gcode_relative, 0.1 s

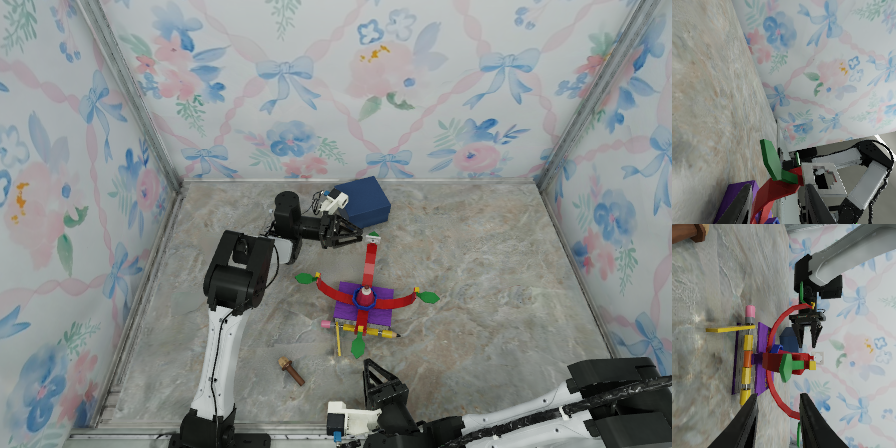R 122 11 126, 89 38 -26, 28 0 96, 30. L 452 20 118, -17 -99 1, -25 5 97, 38. Camera -119 70 881, 62 0 -78, 0 -100 0

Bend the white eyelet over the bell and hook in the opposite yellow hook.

T1 G91 G1 X0.2 Y0.2 Z-0.3 A-0.2 B-0.1 C0.0 S30.5
T2 G91 G1 X0.0 Y0.0 Z0.0 A0.0 B0.0 C0.0 S37.9
